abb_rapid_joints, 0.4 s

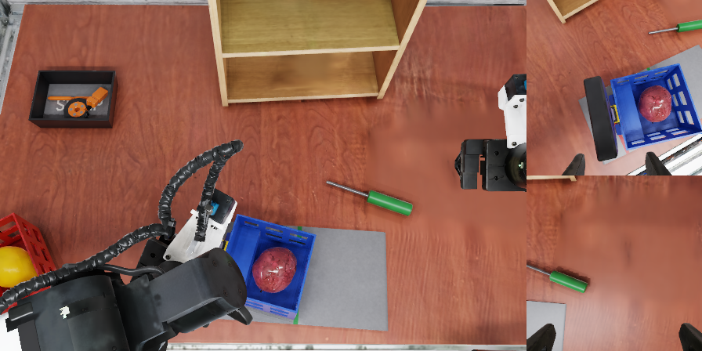R joints -2 74 71 -62 -1 -2, 300 -311 211, 42 0 -91, 1 -100 0, 93. L joints -68 65 69 -66 -26 -33, 161 93 244, 55 -23 -80, -47 -88 -7, 45. Camera 22 22 855, 37 0 -93, 0 -100 0
T_ROB_R: MoveAbsJ [-1.8,74.1,71.2,-61.6,-0.6,-1.9], vmax, fine, tool0;
T_ROB_R: g_MoveTo 93.5;
T_ROB_L: MoveAbsJ [-68.3,65.2,68.7,-65.9,-25.7,-32.7], vmax, fine, tool0;
T_ROB_L: g_MoveTo 45.5;

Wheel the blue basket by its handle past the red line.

T_ROB_R: g_MoveTo 94.4;
T_ROB_L: MoveAbsJ [-71.2,61.9,63.6,-61.2,-34.2,-45.5], vmax, fine, tool0;
T_ROB_L: g_MoveTo 44.3;
